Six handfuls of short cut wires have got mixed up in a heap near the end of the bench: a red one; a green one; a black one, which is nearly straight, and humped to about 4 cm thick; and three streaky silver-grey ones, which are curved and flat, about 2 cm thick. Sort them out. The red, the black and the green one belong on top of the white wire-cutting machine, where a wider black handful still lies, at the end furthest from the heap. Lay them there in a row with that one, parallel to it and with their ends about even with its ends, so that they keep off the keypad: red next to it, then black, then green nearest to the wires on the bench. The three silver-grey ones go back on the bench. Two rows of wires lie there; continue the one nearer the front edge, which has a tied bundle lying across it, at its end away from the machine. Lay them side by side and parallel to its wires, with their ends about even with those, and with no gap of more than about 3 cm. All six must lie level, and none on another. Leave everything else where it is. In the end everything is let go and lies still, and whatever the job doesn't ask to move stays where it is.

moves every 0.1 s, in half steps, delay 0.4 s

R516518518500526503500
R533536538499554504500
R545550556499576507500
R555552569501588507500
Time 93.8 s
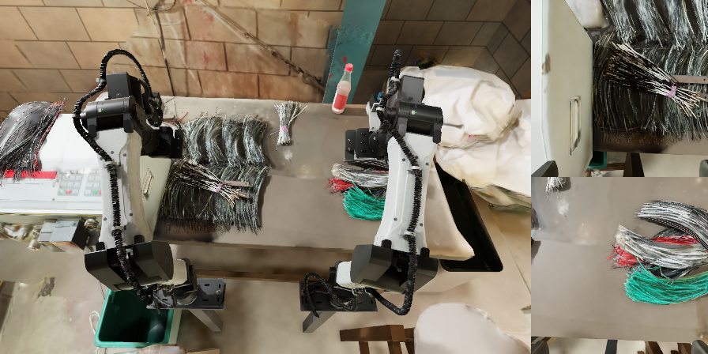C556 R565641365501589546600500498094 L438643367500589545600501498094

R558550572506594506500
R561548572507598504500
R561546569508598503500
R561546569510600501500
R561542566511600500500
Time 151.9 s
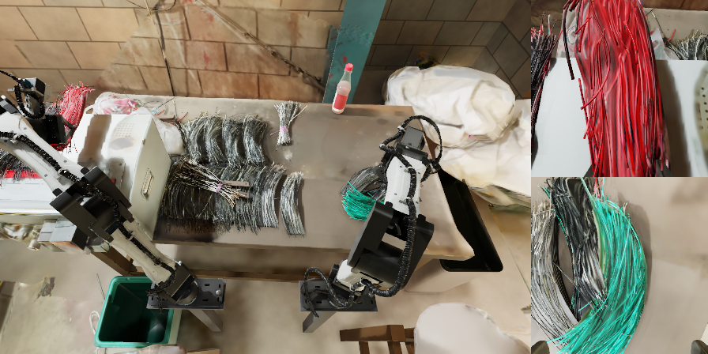C556 R598683361536591520531508405094 L372641383503570572600496500035

L500496500
L500496500
R517520503503494508493 L475508506500500500490
R533540507506486520493 L448522513497500500490
R541552510507482524500 L434530516
R547562518510476530493 L441550512
R545566528514470534493 L465562504496500496490
R535552530516472530500 L480546503
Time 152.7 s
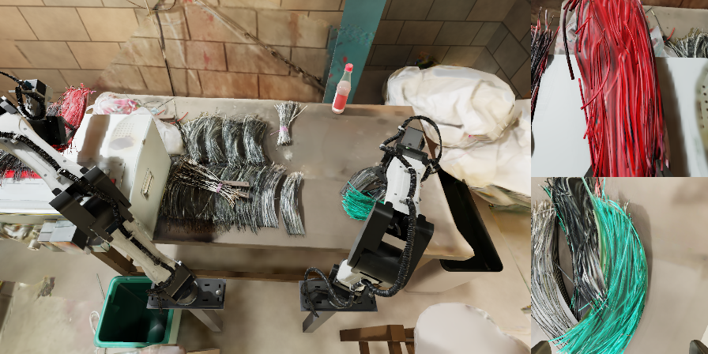C556 R598683361535591521532509406089 L371642383503570571600495500035

R537550534517470528493 L483532509
R543542542520468528493 L484516507504500507490
R544534544521472524500 L487508507506500508490
R534544545520478517500 L492508500
R514552548518482510500 L493508499
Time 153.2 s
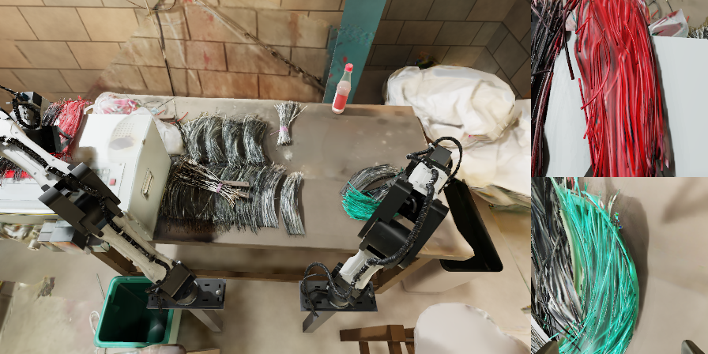C556 R608699359513597522537516409078 L363654385506573568600491501035

R509542545516488504500 L494508497
R509538540513492504500 L496508496
R503536531510494504500 L496508496
R497528525509494506500 L497508494494498500518
R493518518507494504500 L497508494494498500518
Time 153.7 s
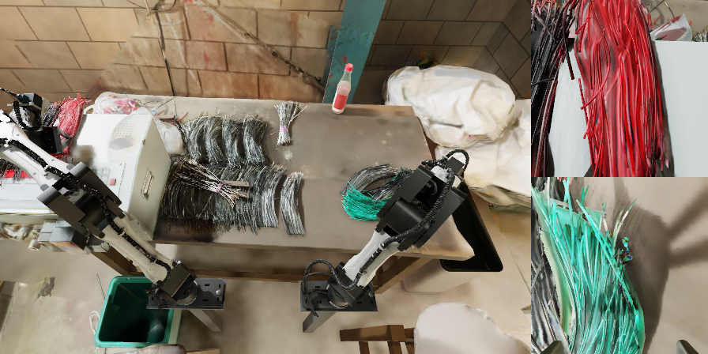C556 R614710364501596528544525413074 L362654386505570571600494499035

R492510514507496504500 L497508494494498500513
R492506511506496506500 L497508494494498500500
R492506511506496506500 L497508494494498500500
R493504510506496506500 L497508494494498500500
R492504509504496507500 L497478492
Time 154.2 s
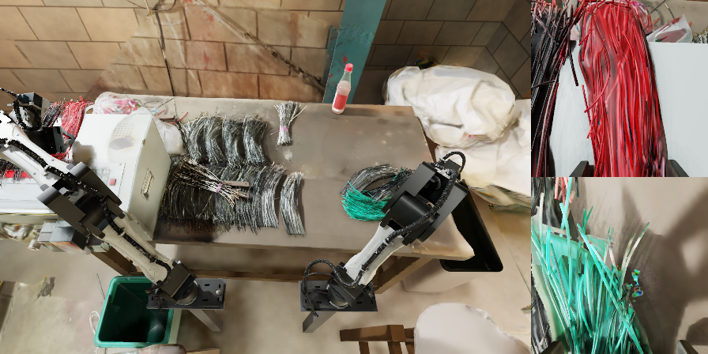C556 R615714367502595530545526414074 L362654386505570572600494499051

R494506506503496506500 L499448487499498499500
R497504503 L500442492
R500500503500498500492 L517444480504500496500
R500500503500500500492 L528458472503502492500
R501500501500500500484 L532462470504502490500
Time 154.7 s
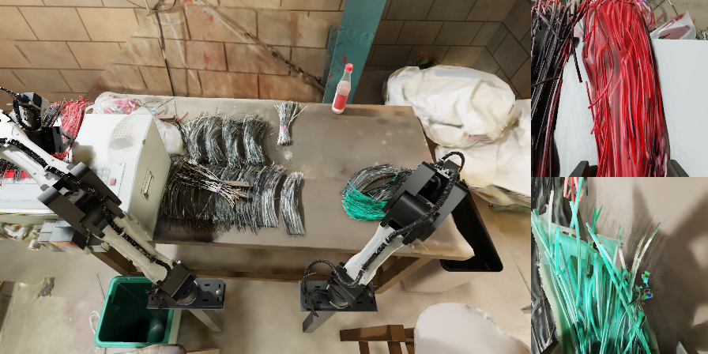C556 R615714368500595532545529415074 L361652386503571570600496500051

R501498501500500500484 L527460482507504496500
R503498500500500500484 L530458484510504499500
R503496500500500500484 L534452486513506501500
R503496500501500499484 L535448484514506503500
R503496500499502499484 L532444484516506504500
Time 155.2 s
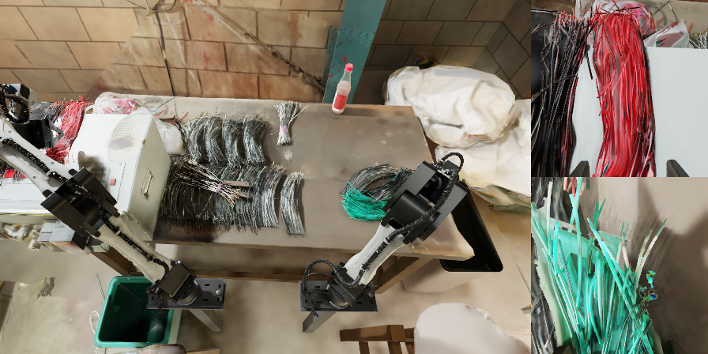C556 R614715368498595532546529416053 L362644381501572569600495503051

R504496499499502499484 L531448489516506504500
R504496499499502499484 L530454493516506501500
R504496499499502499492 L531458494514506500500
R503496500499502499492 L528456494516508501500
R504496499499502499492 L528456494516508501500
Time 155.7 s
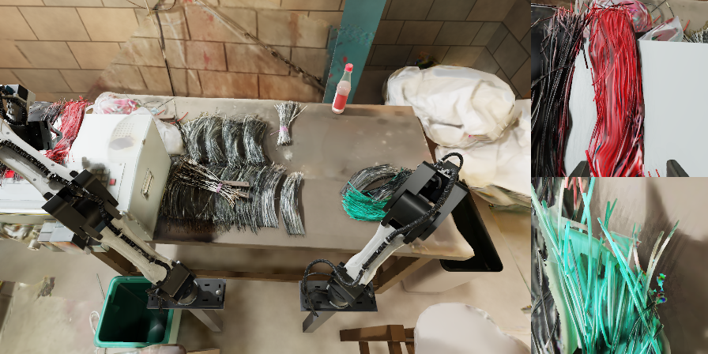C556 R614715368498595532546530416038 L364641377500572569600497503051

R503496500 L527460498514508500500
R503496500 L528464503516508499500
L527466504514508497500
L525466506516508499500
L524464507516508499500
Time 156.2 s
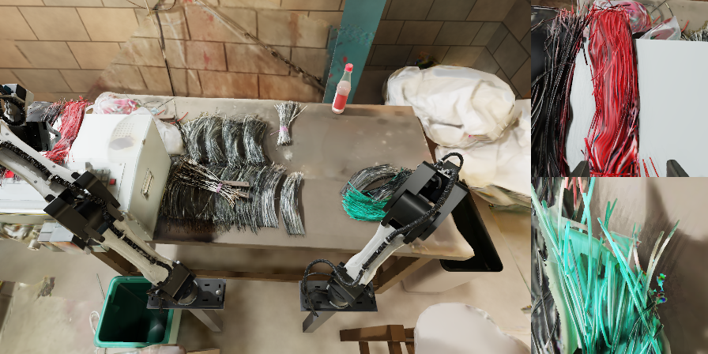C556 R614715368498595532546529416038 L365639375499572570600498504051

L524464507516506499500
L520466506514506500500
L516474504511504500500
L507486504507504499500
L501498504
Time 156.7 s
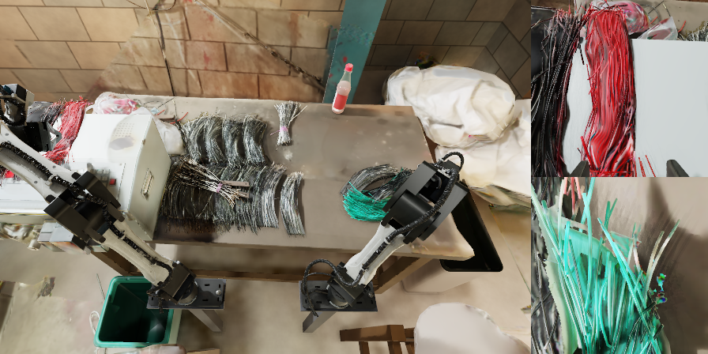C556 R615715368499595532546529416038 L367638375501571571600497502051

L496506504
L494506503
L493508501
L493508501
L493508501
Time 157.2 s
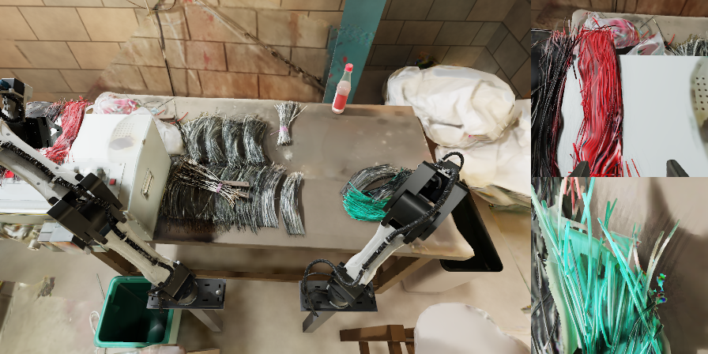C556 R615715368499595532546529416038 L369634376502567575600497500051

L493510501
L496510501
L497508500
L500506500
L500504500
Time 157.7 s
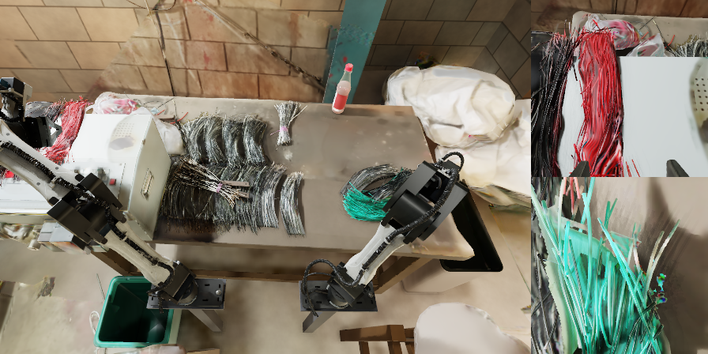C556 R614715368499595532545529416038 L369633376502566575600497500051

L500504500
L500504500
L500504500
hold
L499504499
L499504499
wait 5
R496470499 L527500496499502501500
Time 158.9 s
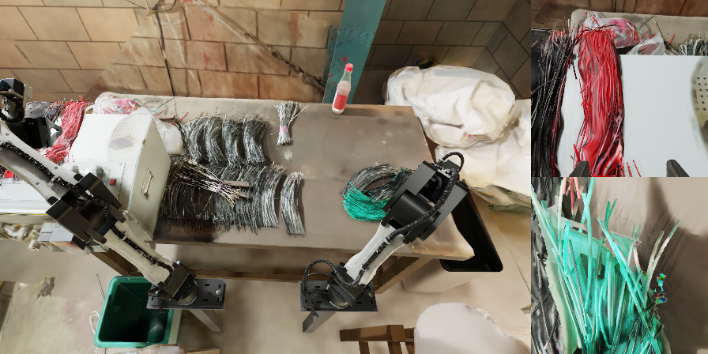C556 R614715368499595532545529416038 L369634376503567574600496500051

R490440499 L557502491497506503500
R489412497 L581492487497510506500
R490418496 L568460491506508517500
R469426497501494499490 L574448497510512521500
R443440497496490501490 L579460497507512518500
R422444496492484503490 L589474495503514514500
R443454495493490501490 L566476498504510513500
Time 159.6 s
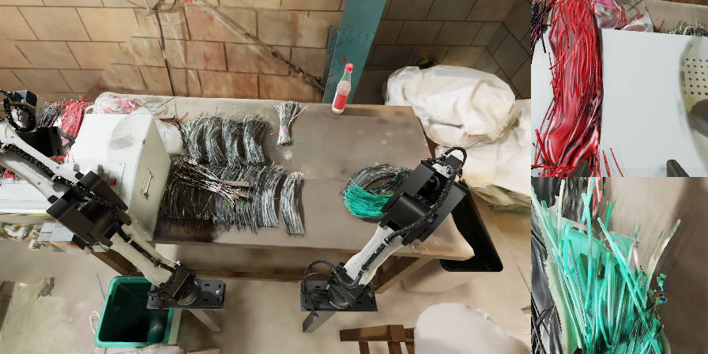C556 R614706369500594533546529416038 L377640373509570570599489498051

R445462499492488497490 L564474495506510514500
R441472503489486497490 L566476493506510514500
R425476507486480494490 L583480493503512514500
R439478505489482494490 L569476495504510513500
R445474502490484493490 L568474494504510513500
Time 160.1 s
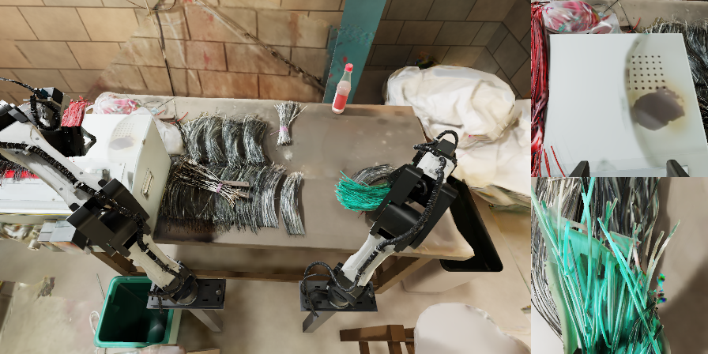C556 R604698371495595531552529420038 L390638371512570570599491492051

R446472503489484492490 L568478491503508511500
R436470507487482490490 L583486490501510510500
R445476504490484493490 L568482491503506508500
R445478502489484492490 L566480490506504508500
R445480499486484492490 L566482490504504507500
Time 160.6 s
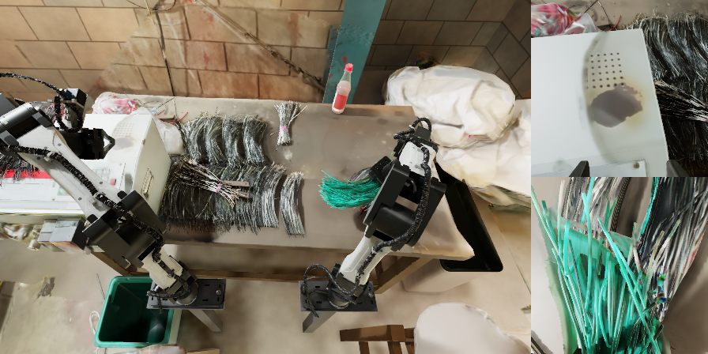C556 R589695375491597524564523427038 L405637369516572568598494484051

R436478505486482489490 L582488488501508507500
R448484502489486492490 L562482491504504507500
R448494499484486493490 L562484491504504507500
R449498497482486490490 L565490491504504507500
R441496506480482489490 L578494493504508507500
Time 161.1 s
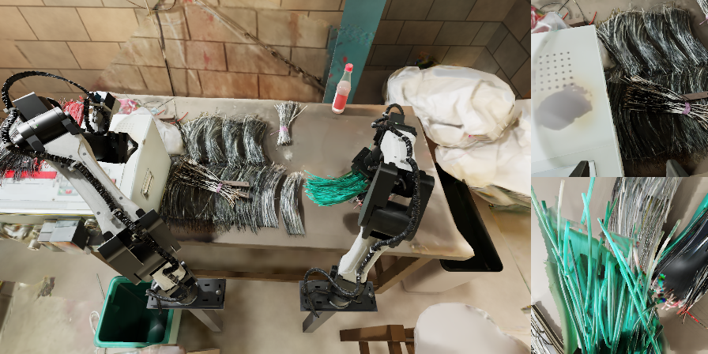C556 R573689381491598519576519437038 L421637367520573565597495476051

R452502503482484490490 L559490494507504507500
R452506500480486489490 L555490496507504507505
R452506497479486487490 L558494498507506507505
R443502503479482485490 L574500500507510507500
R453504499482484487490 L554494500509504506500
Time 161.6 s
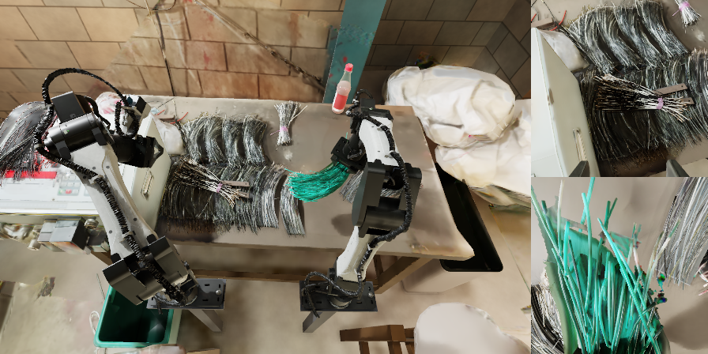C556 R560685385491598515583516447038 L435639364525574562595495468051

R456504496482484487490 L550494501511504506505
R458504497480484486490 L554498505513506504505
R448502504480482483490 L568506505513510504500
R456506499482484485490 L552498507513506504500
R484512487482492487490 L548496511514506503507
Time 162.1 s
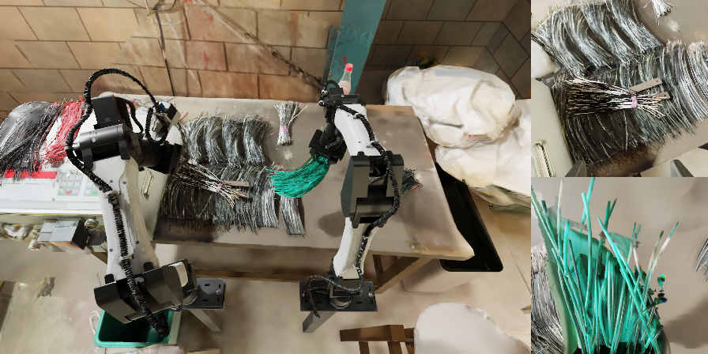C556 R545683389492599509590511458038 L448641362530576558591495459056

R514516477483500489490 L555500515516508501507
R528516480486504489490 L571512514516514501500
R527518484489502489490 L550500513517508500500
R527518487489502489490 L547496518520506500507
R525516489489502489490 L552496521521508498507
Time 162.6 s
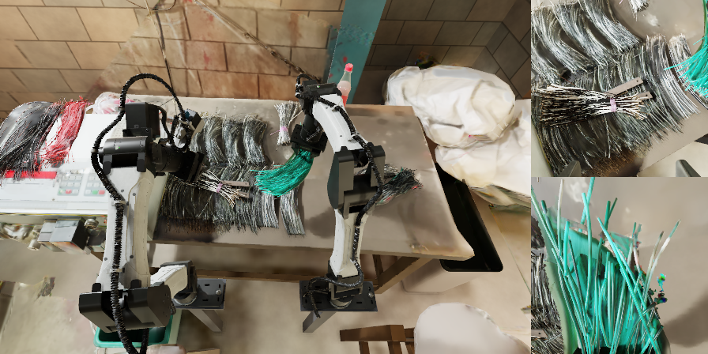C556 R533681392494600505595507469038 L461647361535577553586495450064

R523516489490502490490 L572506518520516497500
R517512494493502493490 L552496518517510497500
R511504497 L551496522518508496507
R504500499 L560500525518510496507
L578514521516518496500
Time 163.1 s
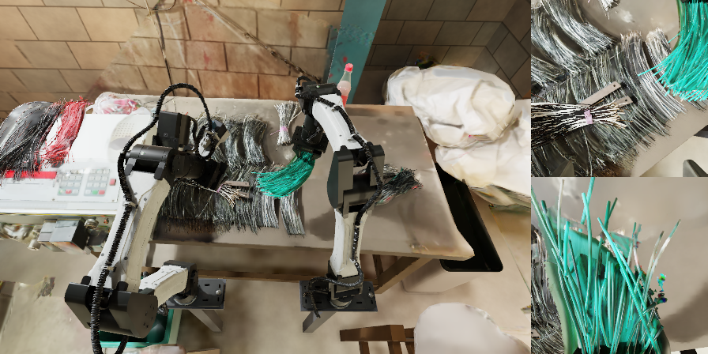C556 R535682390498600500595502468038 L476655360542578547578495437072

L559504522516512496500
L558502527517510494508
L567502527518512493508
L578510524516516493500
L562504522516512493500
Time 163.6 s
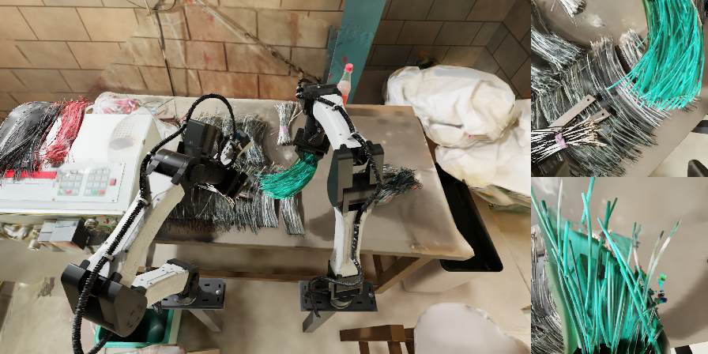C556 R536683390500600498594499467038 L488662359548577541569496427079

L554496525516508493507
L550490524517506491507
L551490520517508491500
L544494518514506491500
L538490518513504493500
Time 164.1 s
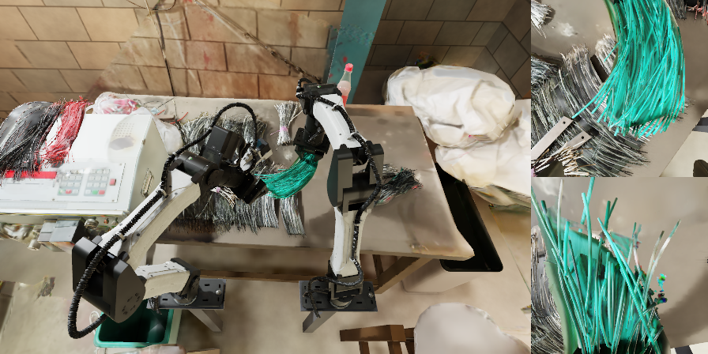C556 R536683390500600499594499467038 L498668360553577537561496421089

L534486520513504493500
L533486515513504493500
L533484515513504493500
L531484514513504493500
L531488514511504494500
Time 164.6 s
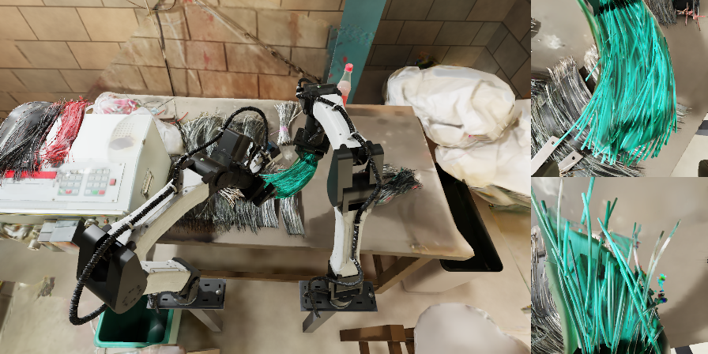C556 R536683390500600499594499467038 L503670360556576535556497417092

L526484514511502494500
L521482513510502493500
L517480511511500491500
L516478513511500491500
L516480510510500493500
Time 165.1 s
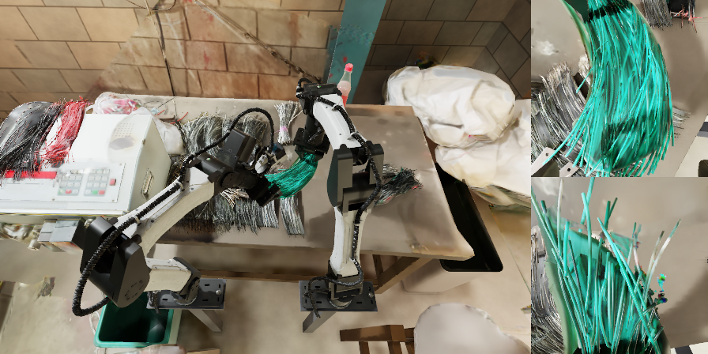C556 R536683390500600499594499467038 L507672361557575533553497416092

L516476510510500493500
L514480508508500494500
L509482508507498496500
L504486507506498497500
L500490506
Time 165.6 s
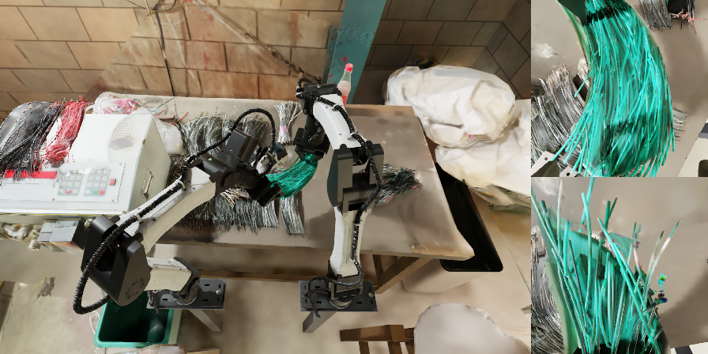C556 R536683390500600499594499467038 L508672361558574534553498415092

L500492503
L499492501
L500494500
L499494501
L500494500
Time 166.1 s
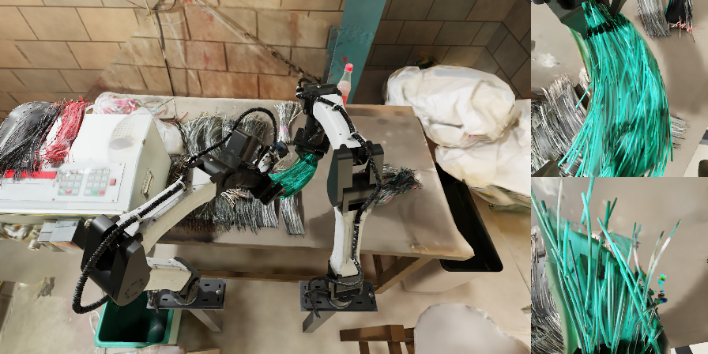C556 R536683390500600499594499467038 L509670362559572536553499415092

L500494500
L500494500
L500494500
L500494500
L500494500
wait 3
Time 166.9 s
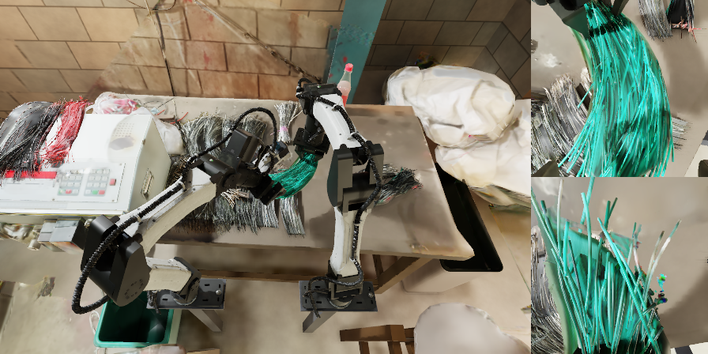C556 R536683390500600499594499467038 L509670362559572536553499415092

hold
hold
hold
hold
L517522511501502501500
L534540522501504501500
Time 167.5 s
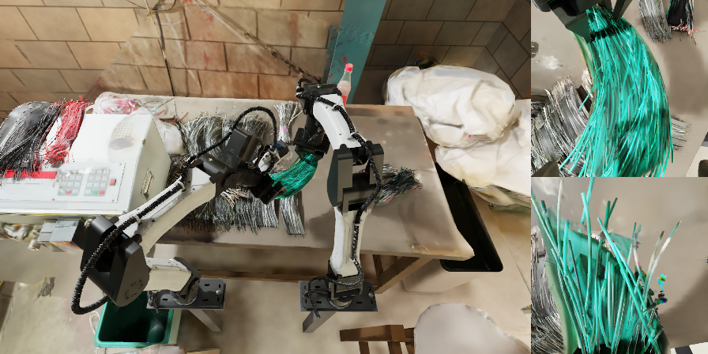C556 R536683390500600499594499467038 L509669362559572537553500415092

L544554532503506503500
L535554530
L530550527
L527542524
L527548521
L521552518
L518548515
L516546513
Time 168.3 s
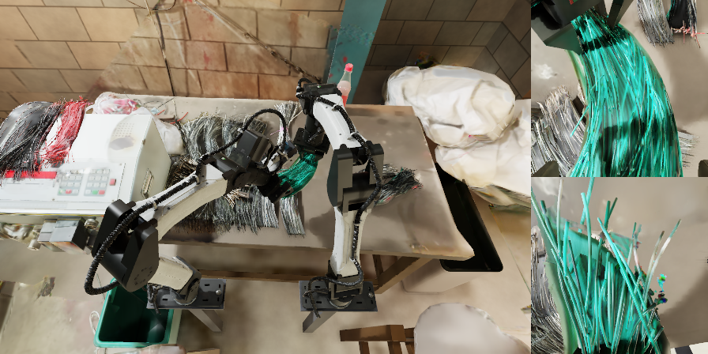C556 R536683390500600499594499467038 L515674366560571536551501414092

L511544508
L510544507
L509546506
L510548507
L507548504
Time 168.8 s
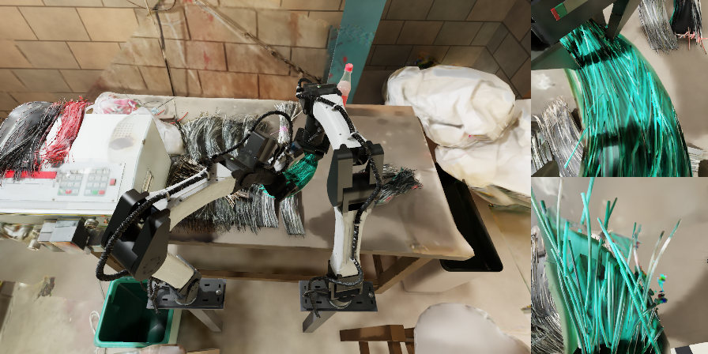C556 R536683390500600499594499467038 L519677369560571537550502414092

L503544503
L500538500
L500538500
L499540499496500504500
L499538499496500504491
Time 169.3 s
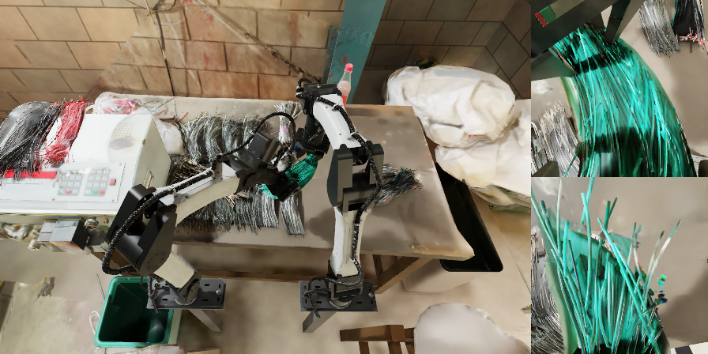C556 R536683390500600499594499467038 L521679370561570537550502413092

L497536497496500504491
L497526497496500504482
L499510499499500501482
L500502500500500500482
L499500499500500500482
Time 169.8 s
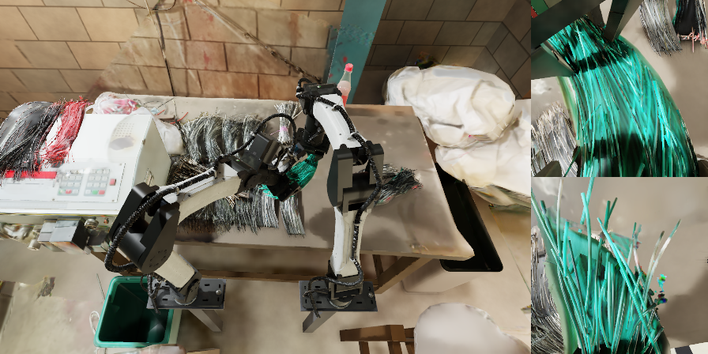C556 R536683390500600499594499467038 L522681371560571537550502413087

L499500499500500500482
L496500501500498500482
R501502496 L497500500500500500482
L497500500500500500491
L497500500500500500491
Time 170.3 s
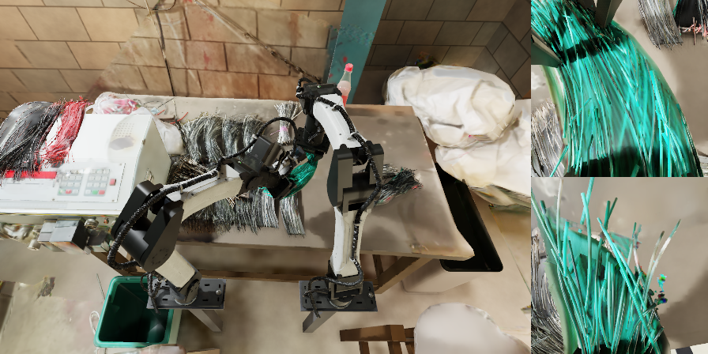C556 R536683390500600499594500467038 L522684370560572536550502413055

R500500497 L497500500500500500491
R500500497
R501500496
hold
hold
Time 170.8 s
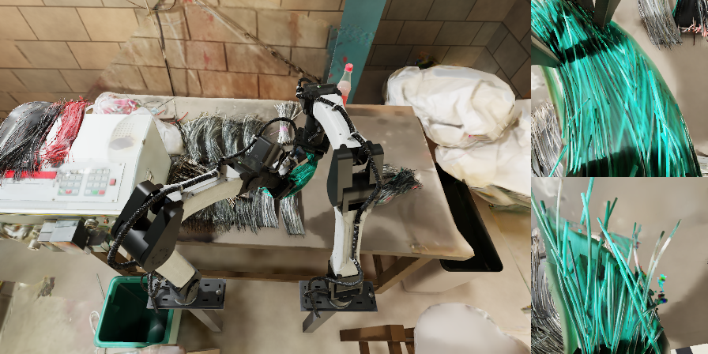C556 R536683390500600499594500467038 L522684370560572536550502413054

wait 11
R499500499500500500530
R499498499500500500530
R500500500501500501520 L500496503
R499498507 L510486504
R497498508 L514482506506502494490
R499496510507500501500 L513482507506502494490
R504456518511502500500 L513482507506500494490
R511416525516504501500 L511482506506500494490
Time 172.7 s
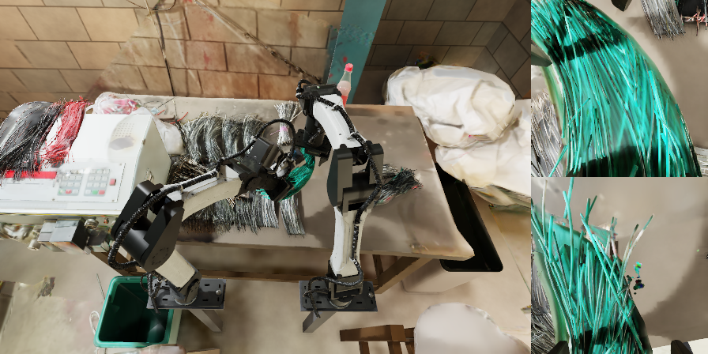C556 R536683389500600496594499467067 L520686369558574534550501414054

R540400514528520491506 L470466490506494494490
R568412491532536484506 L426448475506488494490
R592444461531550474509 L390430469504478496490
R602450466538558467506 L367430472497470500490
R606454481545562460508 L366444485490464504490
R609454492546564456505 L368458488483460506490
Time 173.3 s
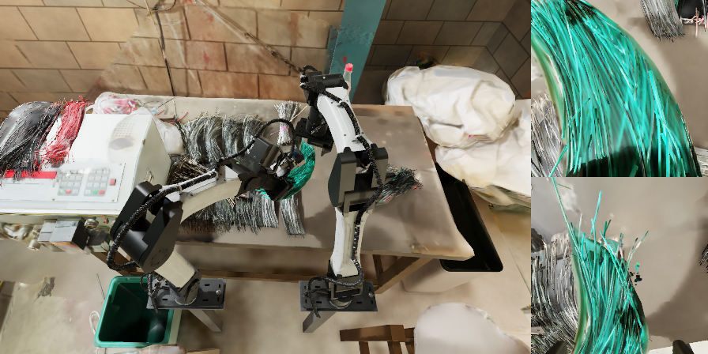C556 R538673391499600506593503464071 L519684369559572536551501414054

R612454495545566452509 L371452493483456506490
R615452492542566449506 L374432499486456503490
R617448487539566446509 L374418502490454501490
R620444481539566443506 L374420502492454500490
R592454493531550455500 L377428496489456500490
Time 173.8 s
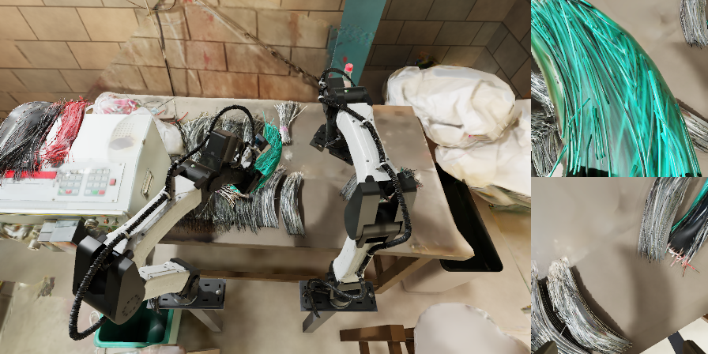C556 R555664379521596519578495437084 L495667368551568552569503427054

R561466501524534467500 L377432493487456499490
R535474513518520479500 L381432492487458496490
R524482513514514486500 L385434496487460496490
R520484514513510487500 L431468493484476496490
R518486513511508489500 L476498490483492494490
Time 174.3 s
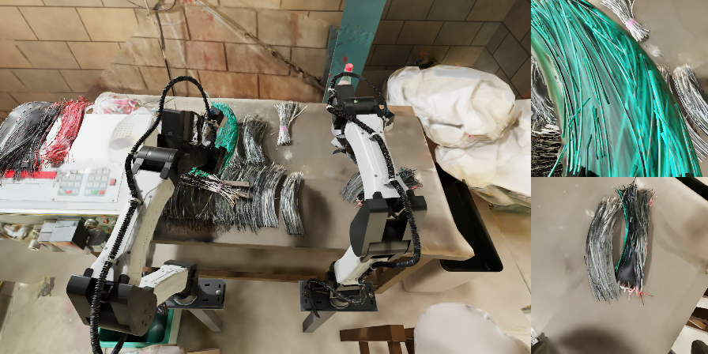C556 R571658374551583521552489415093 L469649373532567566588503454054

R516488513510506490500 L506520486483504494490
R511492508506504494500 L511520489486506494490
R507496504 L511512494491506494490
L513508496494506494490
L510506499496506496490
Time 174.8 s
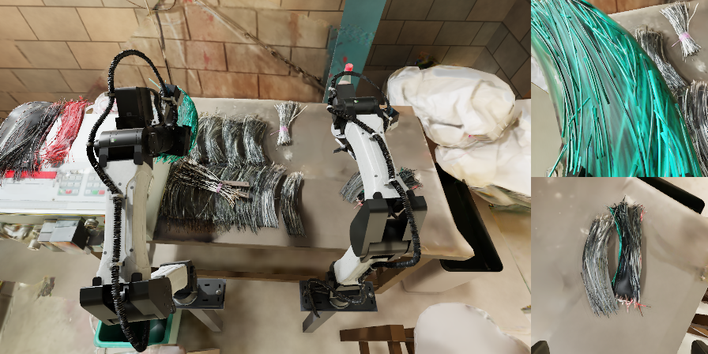C556 R574656375558579522546491412093 L450637373516568571597503476054

L507502499
L504500501
hold
hold
hold
